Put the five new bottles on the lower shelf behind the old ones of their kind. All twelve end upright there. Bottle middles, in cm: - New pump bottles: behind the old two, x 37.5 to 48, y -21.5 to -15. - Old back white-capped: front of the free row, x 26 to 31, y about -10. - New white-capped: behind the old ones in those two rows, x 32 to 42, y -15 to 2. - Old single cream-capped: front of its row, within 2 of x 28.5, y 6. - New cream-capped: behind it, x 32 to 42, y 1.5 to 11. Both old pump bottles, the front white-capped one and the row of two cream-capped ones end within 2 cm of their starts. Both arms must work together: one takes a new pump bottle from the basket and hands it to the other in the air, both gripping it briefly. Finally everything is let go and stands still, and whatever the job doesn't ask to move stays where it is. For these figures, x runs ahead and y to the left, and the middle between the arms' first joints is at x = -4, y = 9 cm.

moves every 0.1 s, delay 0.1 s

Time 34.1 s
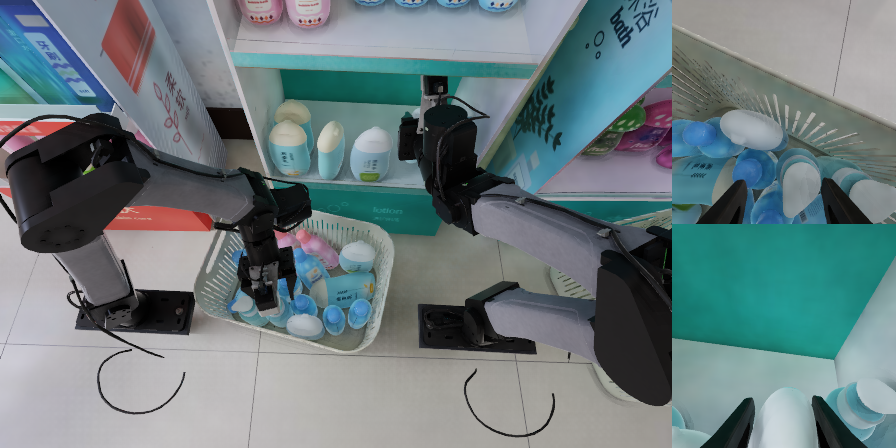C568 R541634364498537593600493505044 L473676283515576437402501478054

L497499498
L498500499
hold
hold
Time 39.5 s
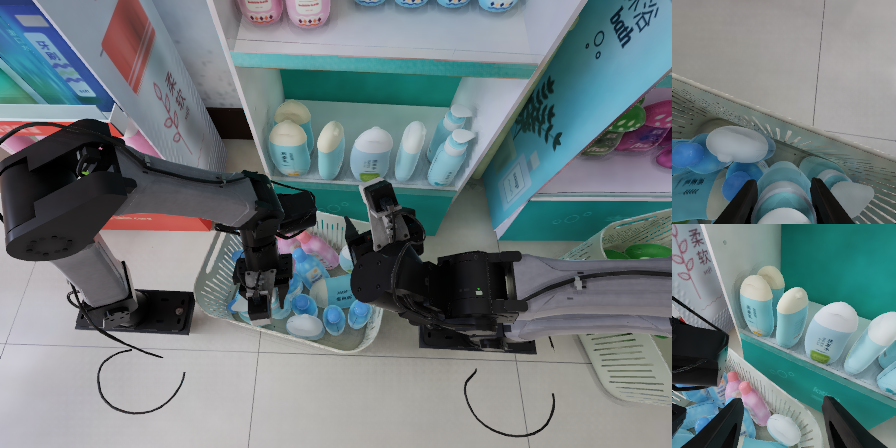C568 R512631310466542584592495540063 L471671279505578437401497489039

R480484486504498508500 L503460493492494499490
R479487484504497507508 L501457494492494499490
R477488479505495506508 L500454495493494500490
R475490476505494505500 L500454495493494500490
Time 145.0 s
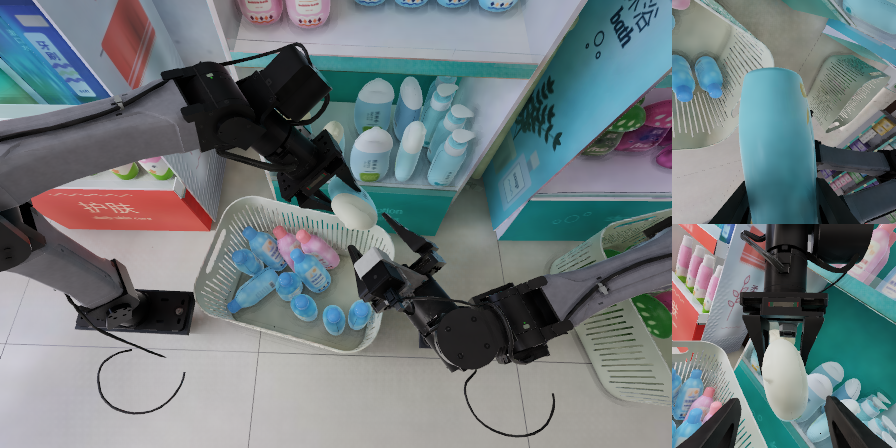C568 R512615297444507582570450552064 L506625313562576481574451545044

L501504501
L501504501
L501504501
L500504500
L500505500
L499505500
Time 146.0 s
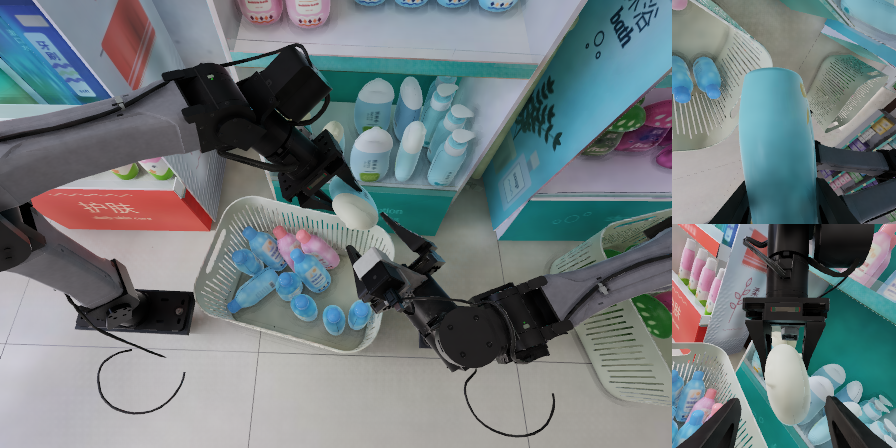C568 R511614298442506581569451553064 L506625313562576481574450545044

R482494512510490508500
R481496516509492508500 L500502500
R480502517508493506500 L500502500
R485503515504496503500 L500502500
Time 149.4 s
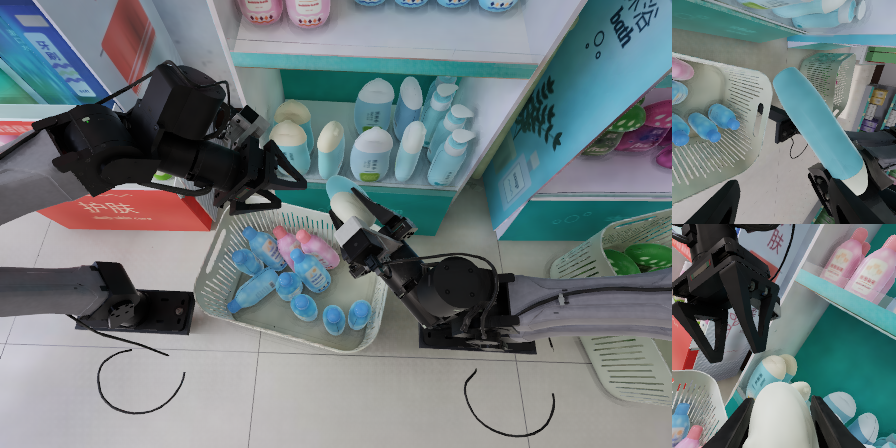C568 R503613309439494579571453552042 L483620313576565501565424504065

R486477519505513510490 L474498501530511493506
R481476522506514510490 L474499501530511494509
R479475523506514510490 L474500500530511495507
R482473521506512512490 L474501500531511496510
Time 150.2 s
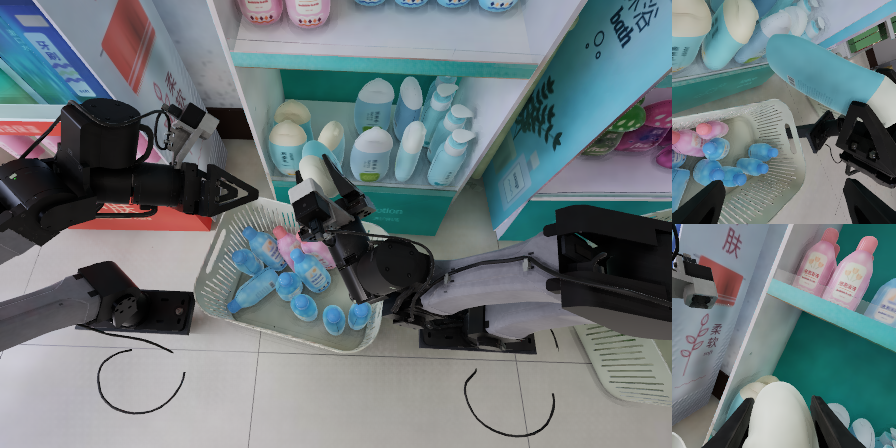C568 R493609321459483590586459531042 L466621315583552520555430455087

R494501503501502496490 L472511492527510502500
R495500501501501497490 L473511492527510503500
R494500500501500497490 L474512492526511503500
R494501500501500496490 L476512491526511504500
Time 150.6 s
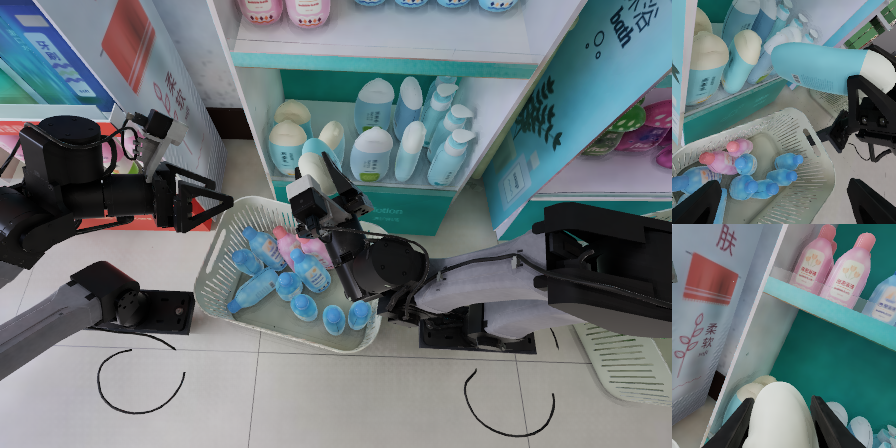C568 R493609322461483591587460529042 L455621316584544531553447434091

R493501500501500496490 L477512489526511504500
R494501500501500496490 L479513487525511504500
R496502500501499497490 L480512486525511503500
R497502499 L483506487525511502500
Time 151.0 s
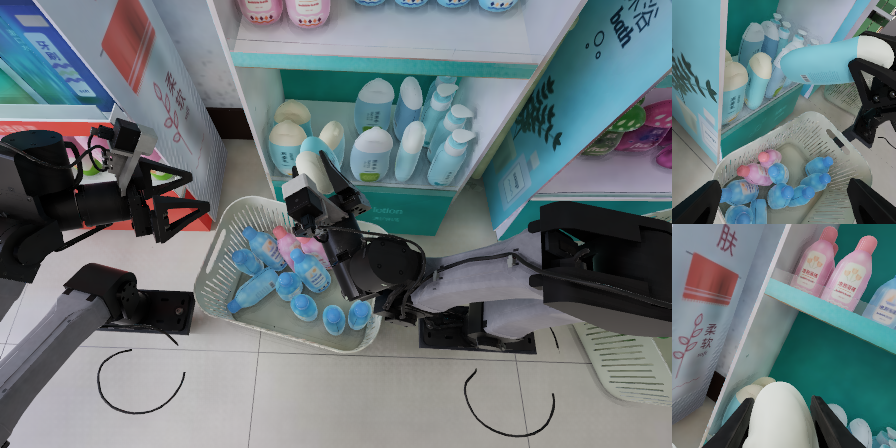C568 R492608323462483591586458529042 L447622317583539539553465422091

R498502499 L487502488523511502500
R498502499 L495500486517511501500
R498502499 L497501486514510500500
R498502499 L497501488512508499500
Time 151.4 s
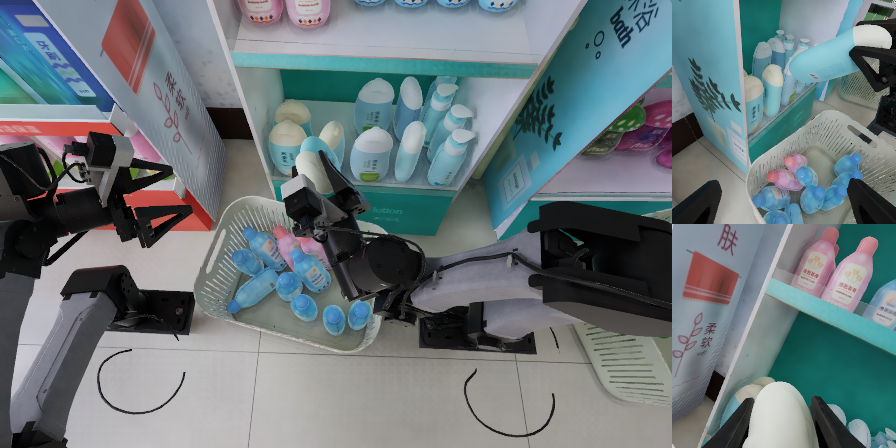C568 R491609323462483591586457528042 L441622317583533544551484415091

R498502499 L496500491510506499500
R498502499 L498499492508505500500
R498502499 L500499492507504501500
R499502499 L499500494507503501500
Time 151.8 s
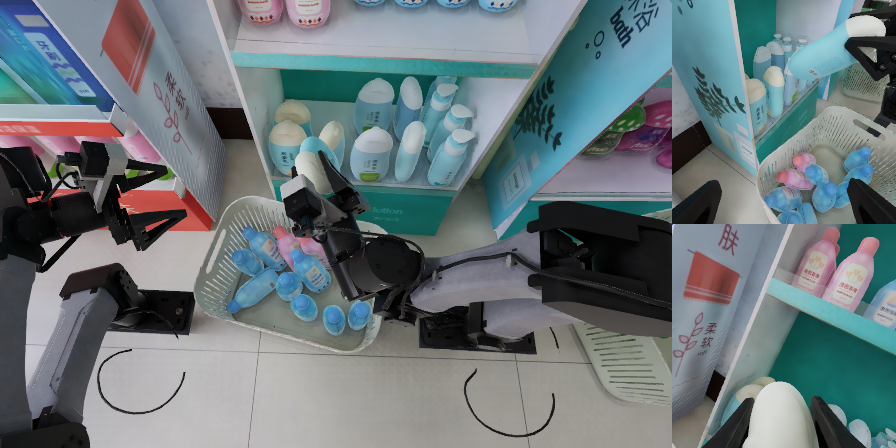C568 R491609322461483591586457529042 L438622317584530545549493413091

L498501495506501502500
L498501496504501501500
L500499495
L502499494
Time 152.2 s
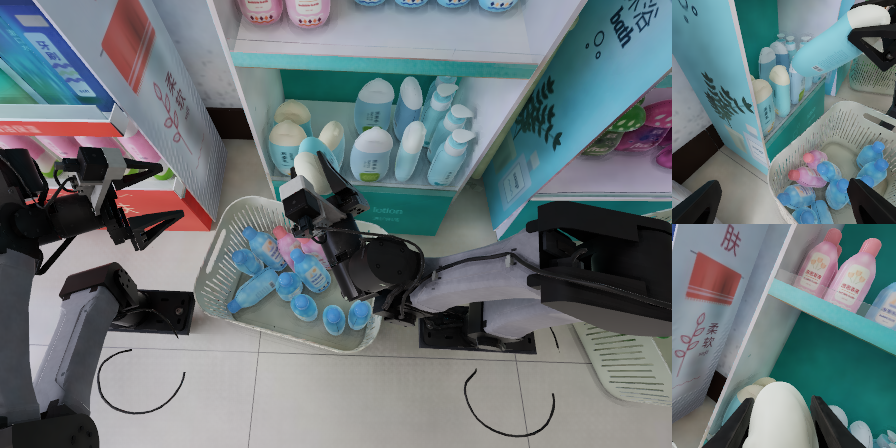C568 R491609322460483590585457529042 L437623318582531548550501413091

L504499494500502497500
L504498493499502497500
L504498493499502497500
L504498493499501497500
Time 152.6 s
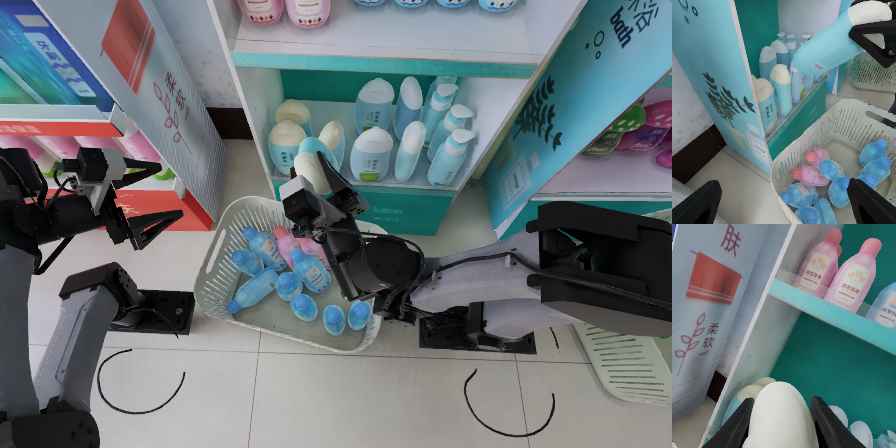C568 R491609322460483590585457529042 L436623318582531548549503413091

L503498495499501497500
L502499497
L501499497
hold
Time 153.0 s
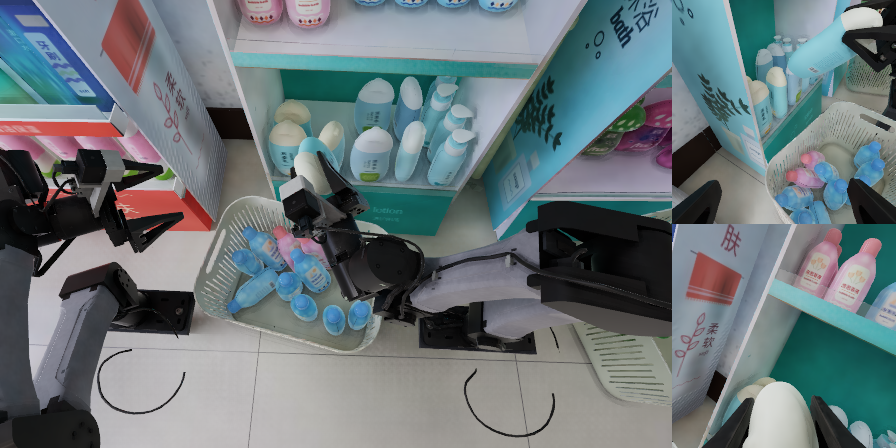C568 R491609322460483590585457529042 L437623317584529546548500413091

hold
hold
hold
hold
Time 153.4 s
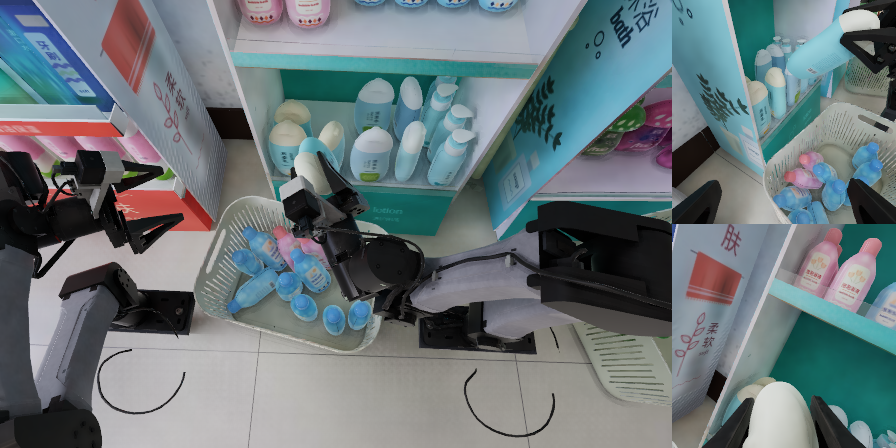C568 R491609322460483590585457529042 L437623316584529546548500413091

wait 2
R494495506501498503490
R488491511501495505490
R484486524503495507490
R482480533504495510490
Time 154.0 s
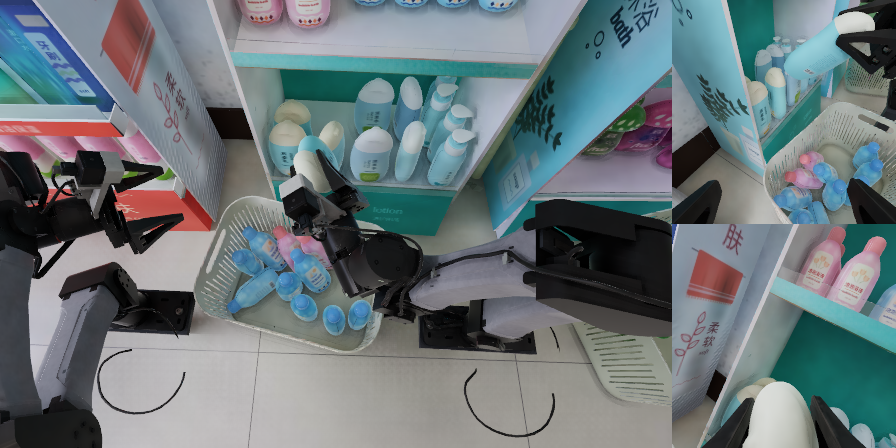C568 R490610326459483590584456530042 L437623316584529546548500412091

R483479525503495510490
R485480526504496510490
R486481530504497509490
R486482536504498509490
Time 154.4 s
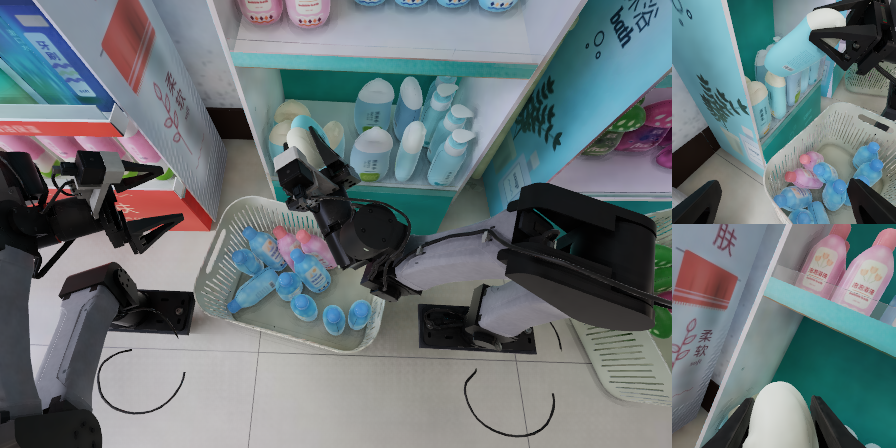C568 R487609334458480589585457530042 L437623316584529546548500412091

R492484540504500509490
R494487540504501508490
R494490538504501507490
R497495537503502507490
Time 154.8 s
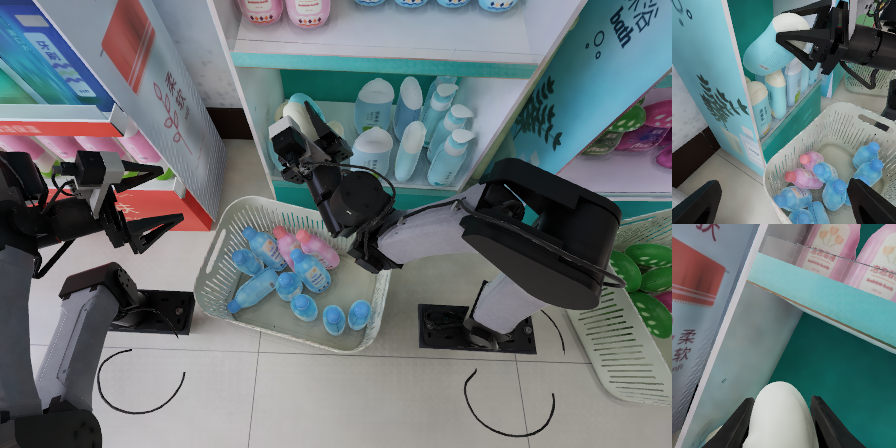C568 R485611348461480590586457528042 L437623316584529546548500412091

R499498536503503507490
R500497531503503507490
R501498530503504508490
R501499528502504509490
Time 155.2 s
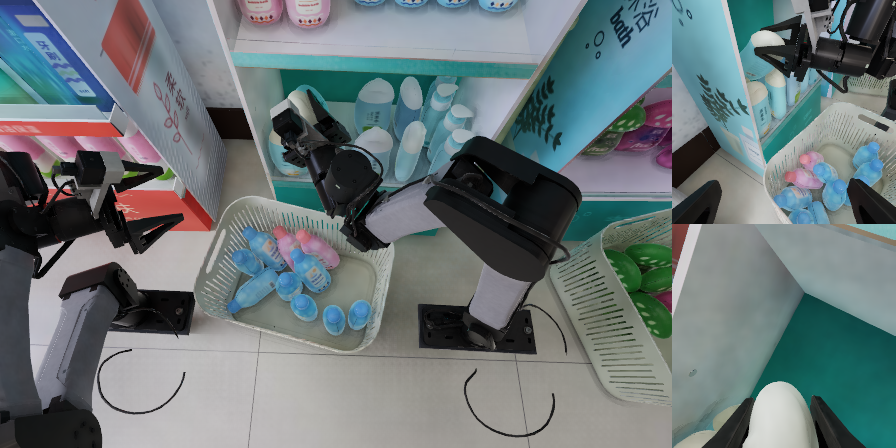C568 R486618359464484592585454525042 L437623316584529546548500412091

R503501528500505509490
R505503528497506508490
R508499532495508510490
R511498537493510512490
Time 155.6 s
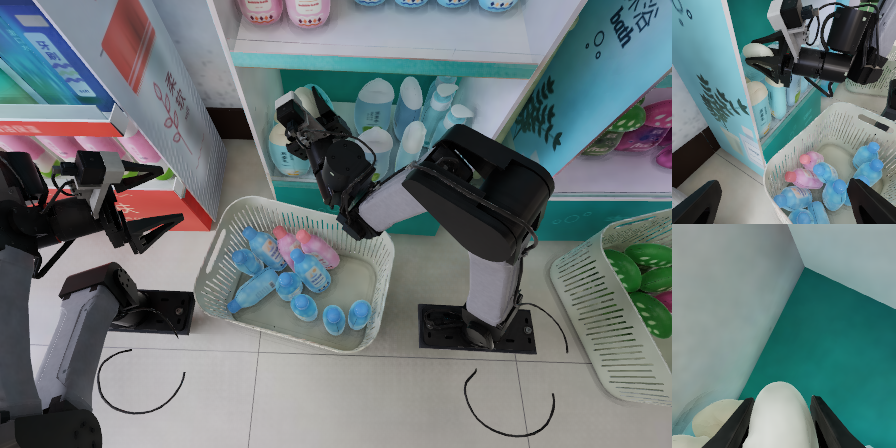C568 R487624367469488594586455523042 L437623316584529546548500412091

R513496539492512514490
R515497538491512515490
R515497534490512515490
R515497531490512515490
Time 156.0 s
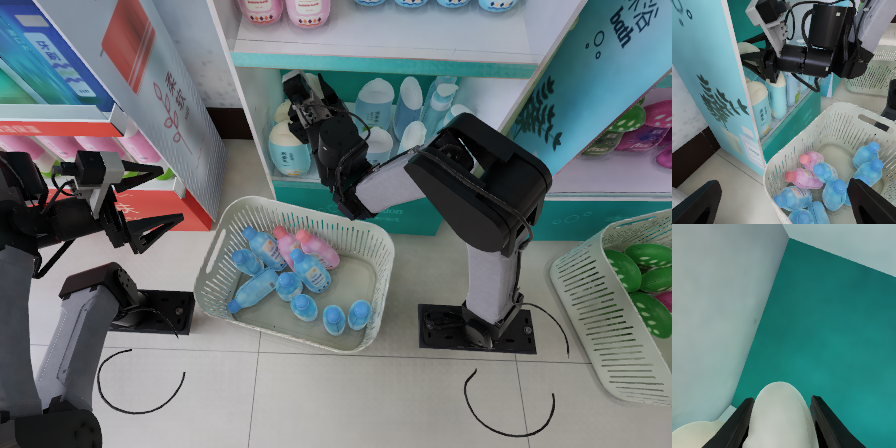C568 R490626378477495597591465520042 L437623316584529546548500412091

R517493527490512516490
R518488525492512517490
R521482521493512517490
R523474519494513518490
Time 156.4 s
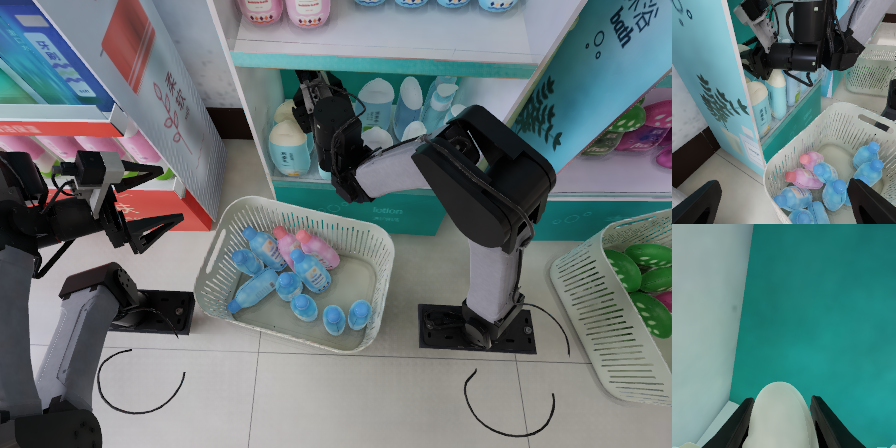C568 R493630384483507598595475518042 L437623316584529546548500412091

R525475517494514518490
R526474516494516517490
R524484516493517514490
R521492515494516511490
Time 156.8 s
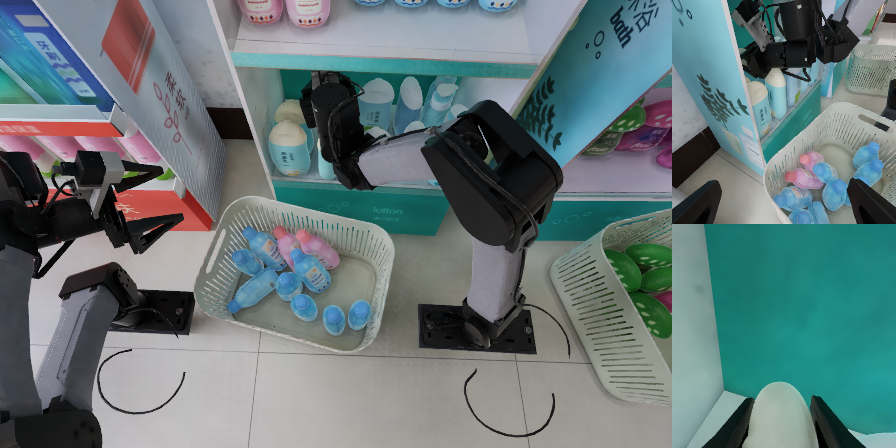C568 R497634387490518598598483514042 L437623316584529546548500412091

R518497513495515509490
R516499512497514507490
R516500513496515506490
R517501515496516505490
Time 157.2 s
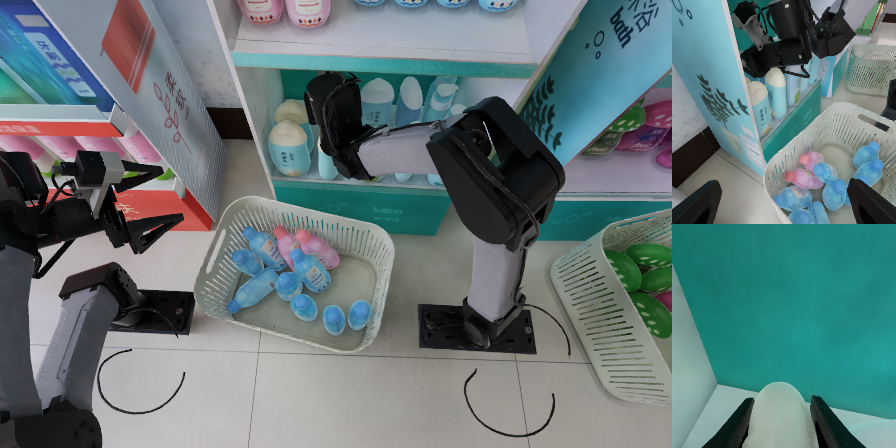C568 R500638389495527596599489508042 L437623316584529546548500412091

R517500514496516504490
R517501513496516503490
R516502511496515502490
R514501511498514502490
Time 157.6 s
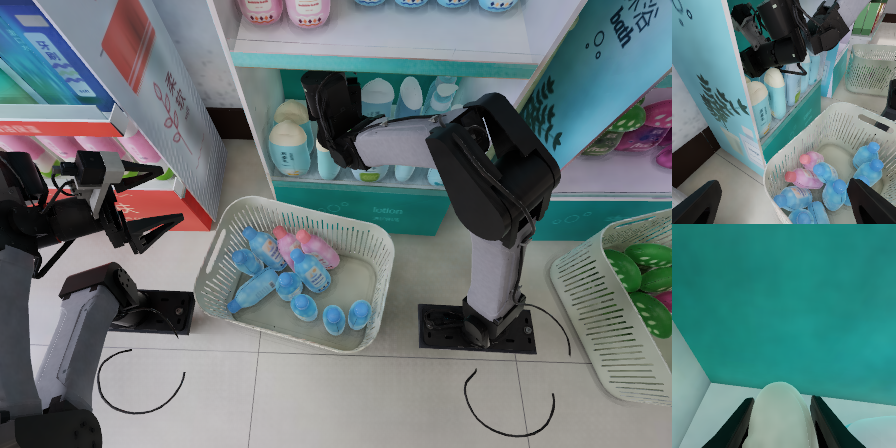C568 R501640391502535594600492501042 L437623316584529546548500412091

R510495511499512503490
R507491513500511503490
R507489512501510503490
R508488510503509502490
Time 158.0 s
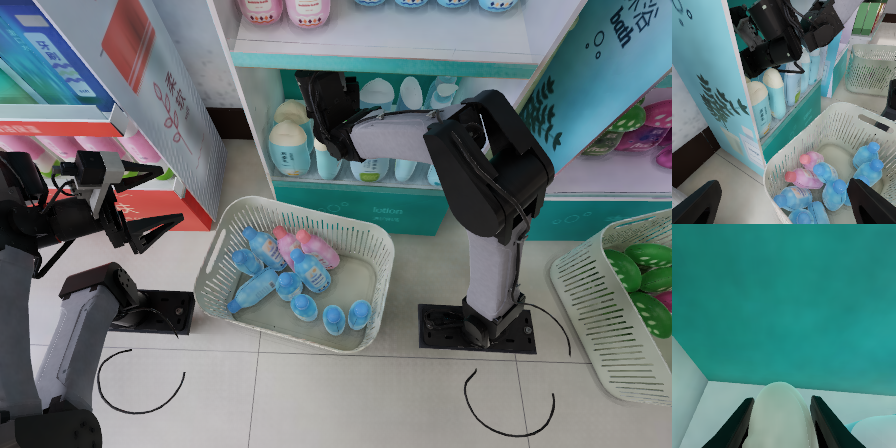C568 R501642391504539592600493499042 L437623316584529546548500412091

R510488509504509502490
R510488509505509502490
R509487509505509502490
R509486509505509502490
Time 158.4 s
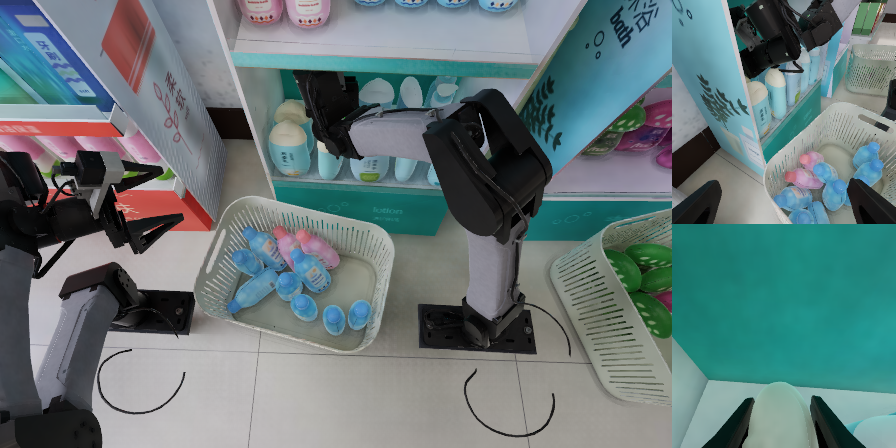C568 R501642392504540591600493498042 L437623316584529546548500412091

R509487508505508501490
R508489506504506501490
R507494503503504500490
R503497502
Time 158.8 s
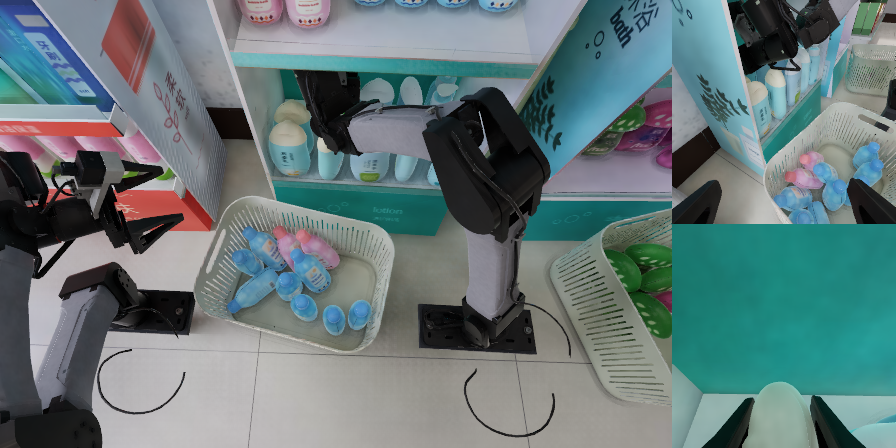C568 R503639394509537592600494492042 L437623316584529546548500412091

R500497501
R498498501
R498498500
R497498500
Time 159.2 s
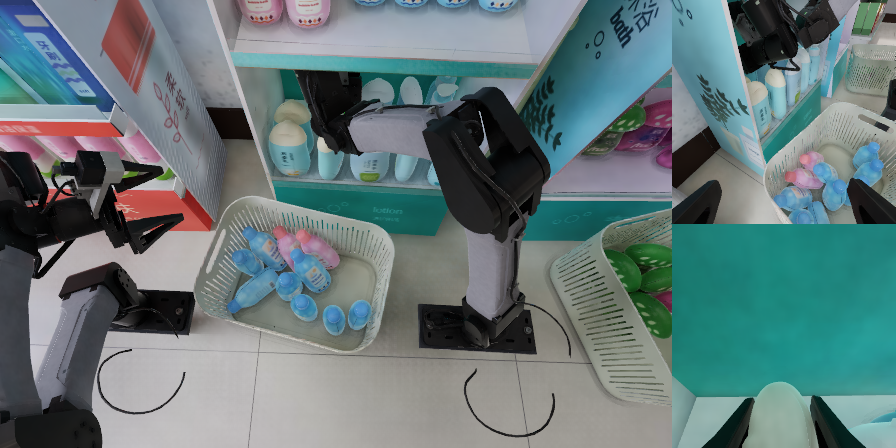C568 R504639394511537592599494490042 L437623316584529546548500412091

R497498500
R498499500
hold
hold
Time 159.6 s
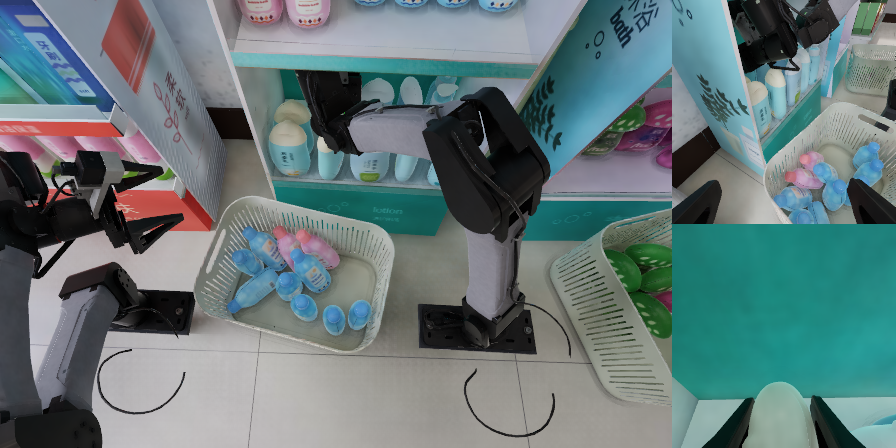C568 R504639394511536593599495490042 L437623316584529546548500412091

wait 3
R501507499495502499490
R504513498491504499490
R502516497488503500490
R502519495485502500490
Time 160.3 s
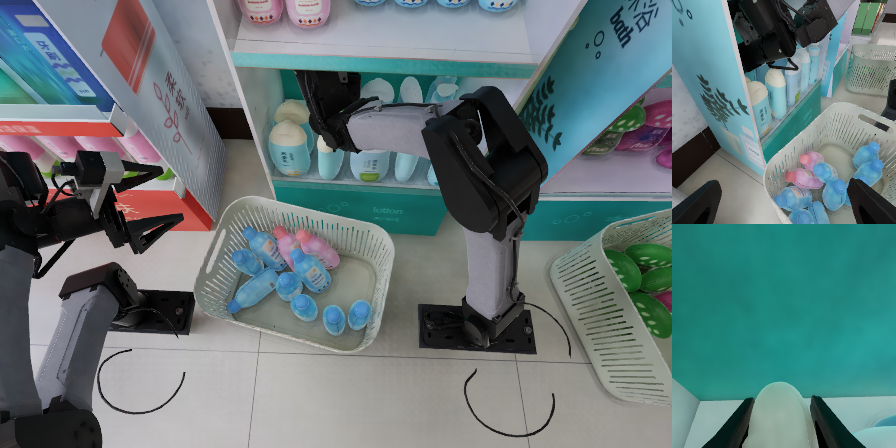C568 R503639395512538592599496489042 L437623316584529546548500412091

R504521492484502500490
R505522490482502499490
R507523488483503499490
R509522488483503498490
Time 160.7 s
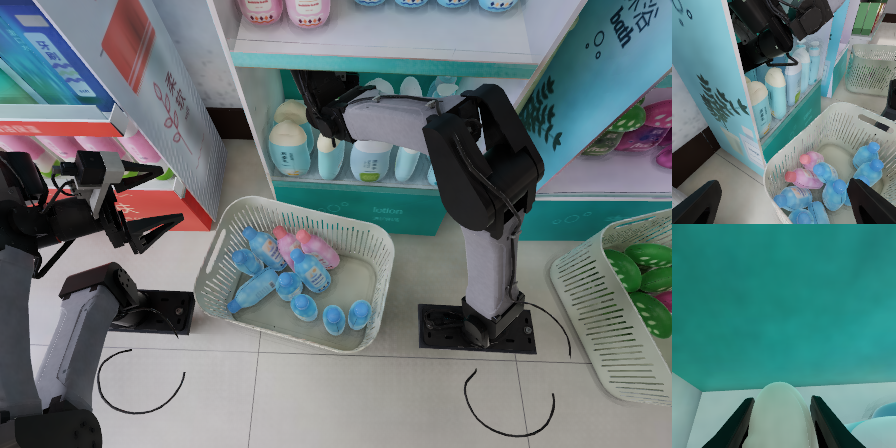C568 R503641394513546588599497487042 L437622316584529546548500412091

R510520489486504498490
R511517491489504497490
R511514493492503497490
R510511494494503497490
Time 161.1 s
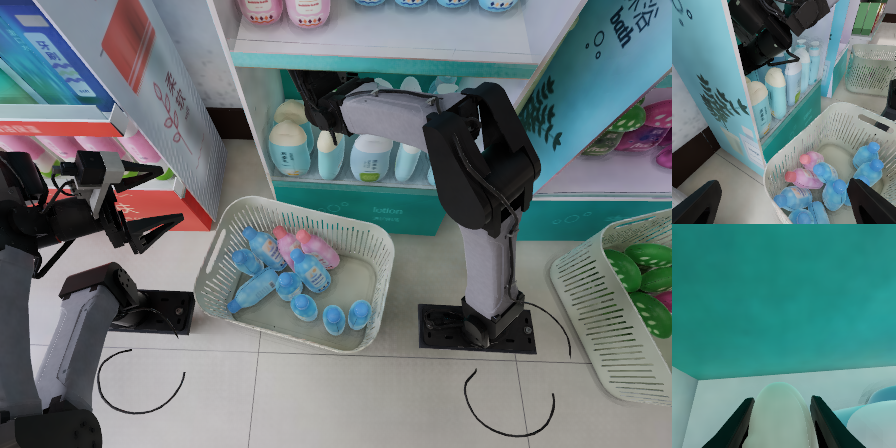C568 R503644392515554583599496485042 L437622316584529546548500412091

R509509495495502497490
R508508496495502497490
R508509495495502497490
R508508496495502497490
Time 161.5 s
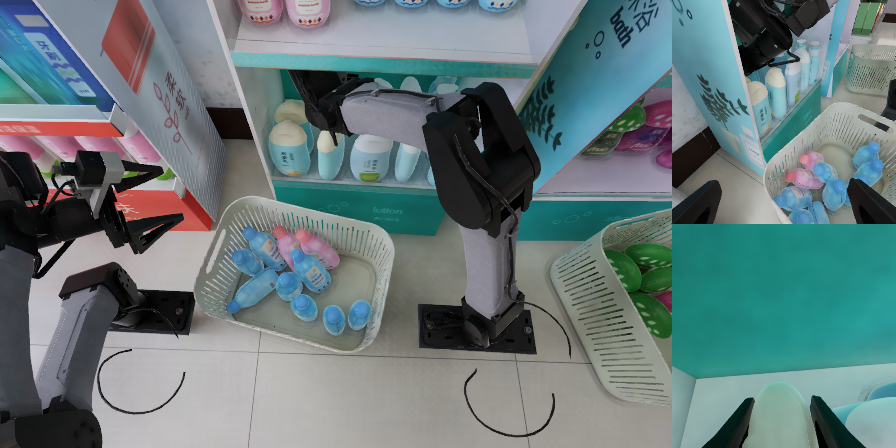C568 R504644392515554583599497484042 L437622316584529546548500412091

R508507496495501497514
R506505497496501498511
R504503498498500499510
R503506496497500498500
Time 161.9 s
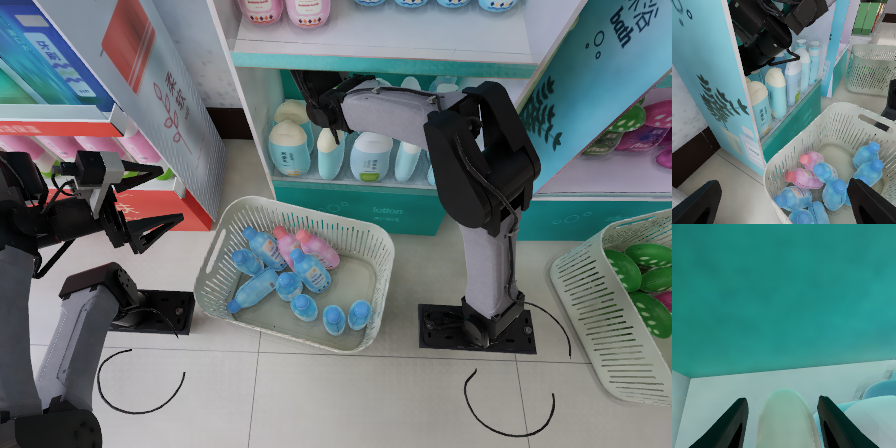C568 R505644392516555582598496483053 L437622316584529546548500412091

R503509494496500497500
R503509494497500497500
R502493496504499498500
R500478498511498498500
